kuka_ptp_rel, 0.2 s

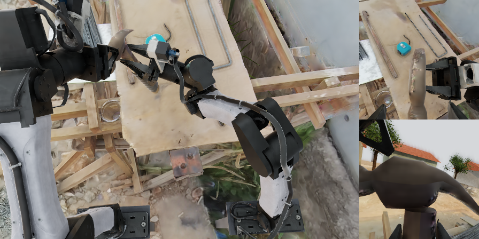R joints 32 116 70 72 -40 6, 391 145 327, 23 91 34, 93 -31 20, 34. L joints 3 80 111 -71 24 8, 335 182 417, 72 -36 -59, -34 -93 15, 63. Camera -22 23 872, 39 0 -92, -4 -100 -1

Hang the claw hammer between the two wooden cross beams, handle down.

R: PTP_REL {A1 0.01, A2 -0.35, A3 -0.09, A4 -0.08, A5 0.01, A6 -0.02}
R: GRIP(0.0)
L: PTP_REL {A1 -1.28, A2 -1.20, A3 -4.00, A4 4.39, A5 -1.76, A6 0.65}
L: GRIP(62.0)
